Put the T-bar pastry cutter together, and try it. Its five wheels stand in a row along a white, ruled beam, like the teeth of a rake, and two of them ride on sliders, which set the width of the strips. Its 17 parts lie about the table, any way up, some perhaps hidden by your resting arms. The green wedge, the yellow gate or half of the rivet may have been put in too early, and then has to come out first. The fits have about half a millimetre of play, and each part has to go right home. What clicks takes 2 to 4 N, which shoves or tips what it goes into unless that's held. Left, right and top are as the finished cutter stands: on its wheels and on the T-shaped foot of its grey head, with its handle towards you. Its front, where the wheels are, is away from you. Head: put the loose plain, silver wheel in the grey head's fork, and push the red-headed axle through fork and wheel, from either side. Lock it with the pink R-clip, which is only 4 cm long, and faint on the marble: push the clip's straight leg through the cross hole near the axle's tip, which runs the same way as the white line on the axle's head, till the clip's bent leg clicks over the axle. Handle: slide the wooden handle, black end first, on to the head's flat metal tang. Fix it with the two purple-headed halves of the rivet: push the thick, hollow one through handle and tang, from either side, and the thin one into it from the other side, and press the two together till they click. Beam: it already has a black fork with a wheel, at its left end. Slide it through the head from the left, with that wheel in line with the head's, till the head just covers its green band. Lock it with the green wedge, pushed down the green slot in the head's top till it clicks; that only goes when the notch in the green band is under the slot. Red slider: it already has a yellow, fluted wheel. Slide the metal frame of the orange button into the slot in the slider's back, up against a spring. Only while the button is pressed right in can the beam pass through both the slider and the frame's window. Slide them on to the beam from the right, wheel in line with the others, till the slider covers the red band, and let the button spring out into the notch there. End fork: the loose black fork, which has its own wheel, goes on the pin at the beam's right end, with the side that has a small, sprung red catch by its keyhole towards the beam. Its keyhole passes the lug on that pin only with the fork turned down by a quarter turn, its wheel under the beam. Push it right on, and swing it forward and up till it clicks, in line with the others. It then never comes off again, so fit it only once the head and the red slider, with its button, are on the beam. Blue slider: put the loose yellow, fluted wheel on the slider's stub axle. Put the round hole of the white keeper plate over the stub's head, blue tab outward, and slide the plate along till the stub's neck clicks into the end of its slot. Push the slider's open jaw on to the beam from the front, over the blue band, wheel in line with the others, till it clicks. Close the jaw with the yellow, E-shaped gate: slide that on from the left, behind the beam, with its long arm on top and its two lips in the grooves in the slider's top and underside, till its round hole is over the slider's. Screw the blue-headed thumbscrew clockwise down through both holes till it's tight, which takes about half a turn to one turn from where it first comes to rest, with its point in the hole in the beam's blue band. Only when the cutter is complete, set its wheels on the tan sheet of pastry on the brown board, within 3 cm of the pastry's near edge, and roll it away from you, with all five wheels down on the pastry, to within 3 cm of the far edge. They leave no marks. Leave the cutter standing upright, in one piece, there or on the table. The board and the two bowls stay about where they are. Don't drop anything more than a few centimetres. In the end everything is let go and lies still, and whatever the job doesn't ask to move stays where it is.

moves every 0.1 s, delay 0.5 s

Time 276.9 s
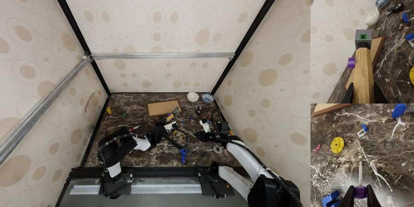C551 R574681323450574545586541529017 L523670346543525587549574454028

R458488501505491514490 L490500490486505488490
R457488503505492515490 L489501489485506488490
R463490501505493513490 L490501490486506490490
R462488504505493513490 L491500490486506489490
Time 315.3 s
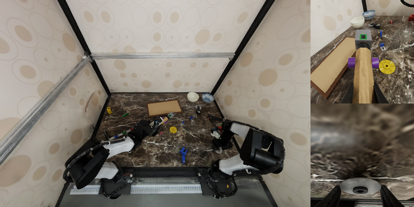C551 R618697301503597474599500511060 L511668338567537564560524424028

R499492498
R499492500
R500492500
R500492501
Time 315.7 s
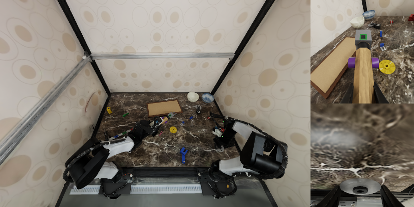C551 R618692301503597474599500511060 L511668338567537564560524424028

R500493501
R500493501
R500493501
R500493501
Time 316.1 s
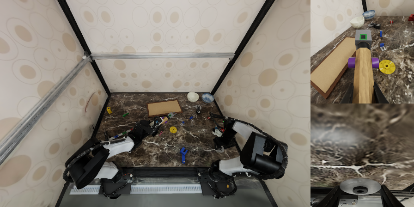C551 R617692300502596473599501511060 L511668338567537564560524424028

R500493501
R500493502
R500495501
R500497500
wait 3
